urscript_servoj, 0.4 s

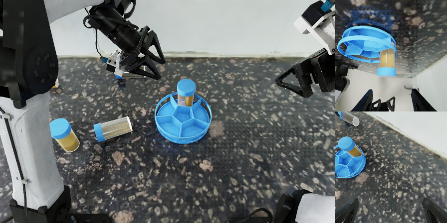R joints -27 72 64 -60 -36 -55, 285 -264 197, 54 39 -75, 58 -82 -1, 94. L joints -12 117 100 -72 43 -92, 361 34 135, -14 -67 -73, 98 -19 -2, 58. Camera -78 -1 547, 59 2 -81, 2 -100 -1
servoj([-0.4793, 1.2520, 1.1191, -1.0538, -0.6277, -0.9650]) # right
rq_move(1) # right
servoj([-0.2167, 2.0469, 1.7401, -1.2549, 0.7479, -1.6132]) # left
rq_move(100) # left

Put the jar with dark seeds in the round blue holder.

servoj([-0.1295, 1.9964, 1.7650, -1.2883, 0.5980, -1.5793]) # left
rq_move(74) # left
